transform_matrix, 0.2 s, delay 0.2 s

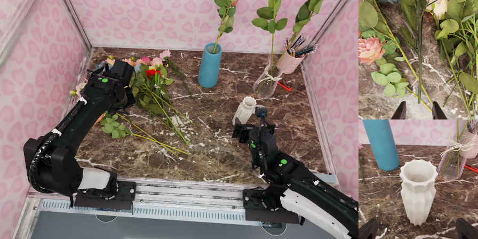R 254 -209 157, 92 2 -39, 3 -100 2, 92. L 291 275 164, 35 18 -92, 48 -88 1, 31. Camera -122 28 871, 46 3 -89, 6 -100 0
right matrix: 0.388 0.027 0.921 0.254 0.025 -1.000 0.018 -0.209 0.921 0.016 -0.389 0.157; gripper: 0.092
left matrix: 0.803 0.484 0.349 0.291 0.450 -0.875 0.178 0.275 0.391 0.014 -0.920 0.164; gripper: 0.031

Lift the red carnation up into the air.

right gripper: 0.091
left matrix: 0.816 0.493 0.302 0.298 0.456 -0.870 0.186 0.278 0.355 -0.014 -0.935 0.136; gripper: 0.032
